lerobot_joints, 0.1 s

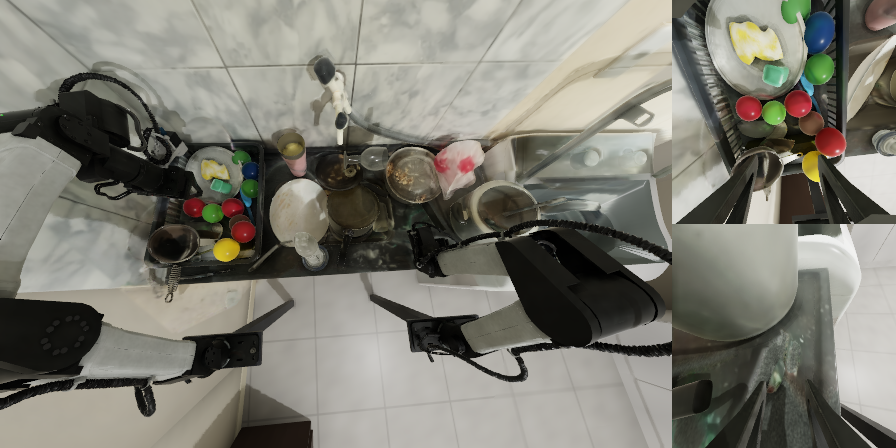R joints 11 114 26 5 53 93, 237 -400 22, 22 -77 -60, -97 -16 -16, 40. L joints 10 114 102 -70 3 19, 410 371 210, 15 -2 -99, -17 -99 0, 63. Camera 172 10 666, 27 -5 -96, -6 -100 3
{"right_j1.pos": 10.9, "right_j2.pos": 113.6, "right_j3.pos": 25.6, "right_j4.pos": 4.8, "right_j5.pos": 52.7, "right_j6.pos": 92.8, "right_grip.pos": 42, "left_j1.pos": 9.7, "left_j2.pos": 113.8, "left_j3.pos": 102.5, "left_j4.pos": -70.2, "left_j5.pos": 2.9, "left_j6.pos": 19.0, "left_grip.pos": 67}

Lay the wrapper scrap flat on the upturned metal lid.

{"right_j1.pos": 7.2, "right_j2.pos": 116.9, "right_j3.pos": 28.4, "right_j4.pos": 8.1, "right_j5.pos": 50.5, "right_j6.pos": 86.4, "right_grip.pos": 42, "left_j1.pos": 9.7, "left_j2.pos": 113.8, "left_j3.pos": 102.5, "left_j4.pos": -70.2, "left_j5.pos": 2.9, "left_j6.pos": 19.0, "left_grip.pos": 67}
